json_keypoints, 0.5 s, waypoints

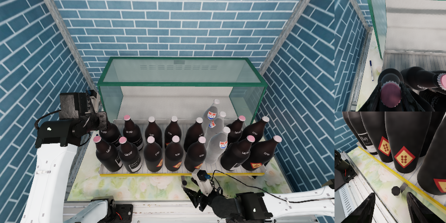R 88 -45 138, 55 69 -46, 70 -69 -20, 55. L 301 329 325, 71 5 -70, 7 -100 0, 31. Camera -61 61 798, 65 -2 -76, -1 -100 1
{"right": {"points": [22.0, -128.3, 193.8, 62.0, -19.0, 146.1, 114.4, -70.9, 130.7]}, "left": {"points": [216.1, 322.4, 409.5, 302.8, 302.9, 324.9, 299.2, 354.1, 325.0]}}

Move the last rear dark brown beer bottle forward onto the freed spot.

{"right": {"points": [22.1, -128.4, 193.7, 62.0, -19.0, 146.2, 114.5, -70.8, 130.8]}, "left": {"points": [229.7, 323.0, 414.0, 322.2, 319.7, 337.0, 320.8, 339.7, 337.1]}}
